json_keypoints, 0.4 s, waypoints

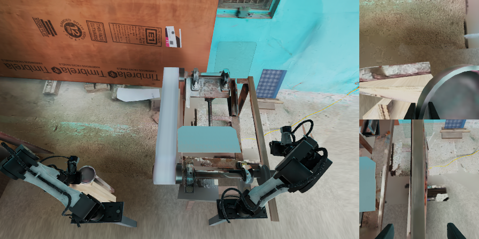R 297 -544 873, 66 -5 -75, -9 -100 -1, 56. L 224 526 668, 47 -2 -88, -7 -100 -2, 13. Camera -104 -21 1804, 51 -3 -86, -3 -100 2
{"right": {"points": [217.3, -538.2, 963.1, 300.0, -506.2, 873.9, 293.5, -581.5, 872.9]}, "left": {"points": [168.3, 528.3, 773.7, 223.0, 510.0, 667.2, 225.4, 542.9, 667.9]}}

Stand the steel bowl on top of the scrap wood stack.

{"right": {"points": [217.4, -538.2, 963.1, 300.2, -505.9, 873.9, 293.7, -581.6, 872.9]}, "left": {"points": [160.9, 568.2, 726.3, 205.6, 534.3, 619.8, 207.3, 553.8, 616.1]}}
